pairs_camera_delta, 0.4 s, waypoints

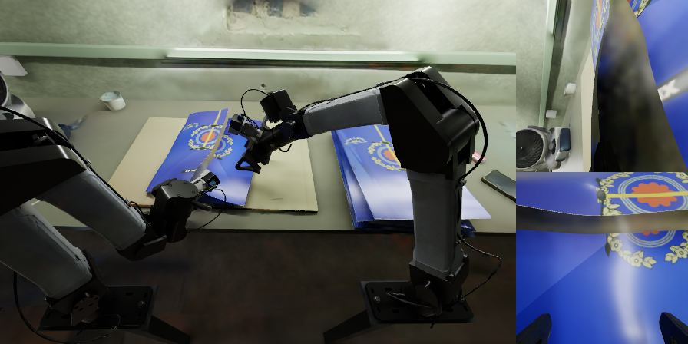R -43 -49 681, -70 32 64, 25 -73 64, 92. L -220 23 614, -24 -53 81, 36 73 58, 2. Camera 536, 1 -66 -75

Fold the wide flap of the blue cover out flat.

R: position x=+0 y=-14 z=+8 rotation rx=-0.5 ry=+1.5 rz=+1.8 | L: position x=+15 y=+0 z=-8 rotation rx=+1.4 ry=-0.4 rz=-3.8 grip=-2
